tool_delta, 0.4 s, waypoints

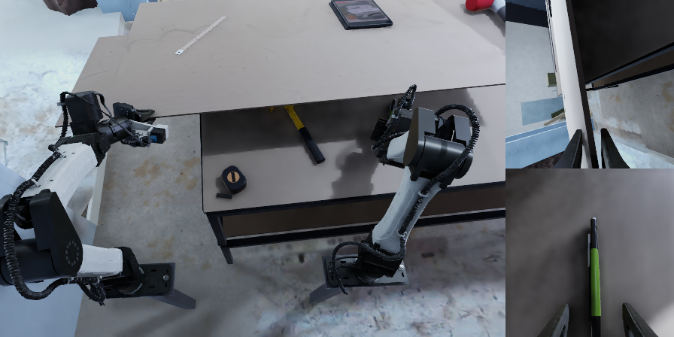R 438 826 597, 32 54 78, 93 -1 -37, 48. L -283 657 513, 47 49 73, -11 86 -50, 17. Camera 844, -1 88 47, 100 1 0

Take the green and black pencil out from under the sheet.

R507500526500499500499 L499485501506499506483
